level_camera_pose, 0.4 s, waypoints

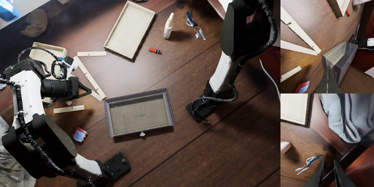R 154 751 536, -7 96 29, 16 -27 95, 26. L -185 757 150, 70 71 7, 71 -70 8, 0. Camera 856, 0 98 19, 100 0 0
R539688384493596529516473595026 L454689288570571507571430508000

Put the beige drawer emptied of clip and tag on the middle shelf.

R518689379488597523463474589026
